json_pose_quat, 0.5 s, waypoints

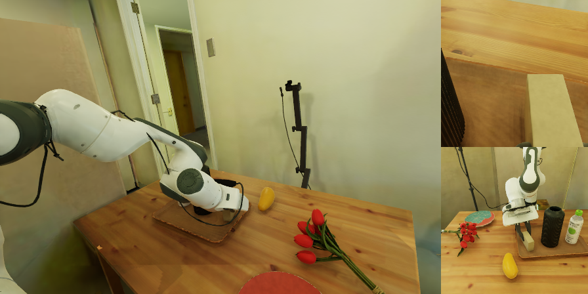R 611 -113 46, 67 20 -72, 29 -96 0, 29. Camera 79 -544 502, 75 60 -28, 59 -80 -13
{"arm": {"position": [0.611, -0.113, 0.046], "rotation": [0.056, -0.917, -0.136, -0.372], "gripper": 0.029}}

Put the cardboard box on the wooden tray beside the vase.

{"arm": {"position": [0.613, -0.114, 0.042], "rotation": [0.055, -0.915, -0.136, -0.377], "gripper": 0.060}}
